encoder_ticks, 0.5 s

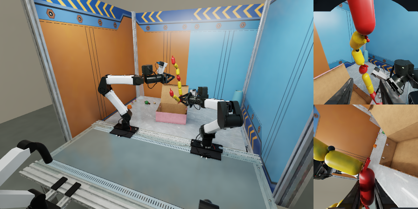R joints 27 43 26 4 -44 57, 185 -79 243, 31 94 -16, 35 -26 -90, 25. L joints -70 57 56 4 -21 1, 177 -3 412, 66 -75 6, -75 -66 0, 53. Camera -828 -270 634, 86 33 -39, 36 -93 0
2351,2534,2341,2099,1543,2699,25,1249,2691,2688,2091,1810,2061,53

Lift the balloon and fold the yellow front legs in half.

2550,2615,2289,2506,1812,2840,0,1250,2708,2677,2132,1810,2054,52
